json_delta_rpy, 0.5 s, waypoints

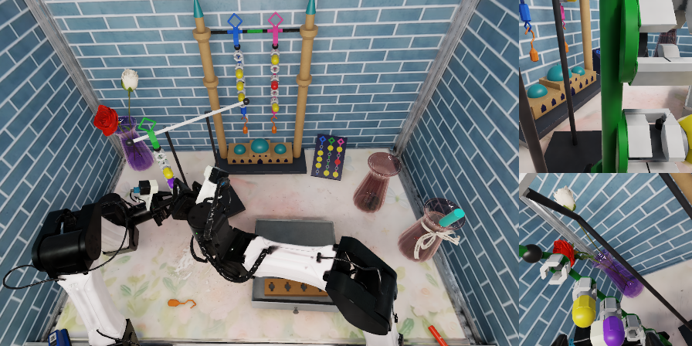R 336 162 307, 88 47 0, 34 -64 -69, 49. L 416 240 144, 48 -88 0, -88 -48 -1, 20. Camera -89 -39 847, 65 3 -76, 1 -100 -3

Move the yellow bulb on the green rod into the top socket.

{"right": {"position": {"x": 5.4, "y": 26.5, "z": -1.3}, "rotation": {"roll": -0.2, "pitch": -0.3, "yaw": 0.8}, "grip": 0.54}, "left": {"position": {"x": 0.0, "y": 0.0, "z": -0.8}, "rotation": {"roll": -0.4, "pitch": 0.1, "yaw": 0.7}, "grip": 0.11}}
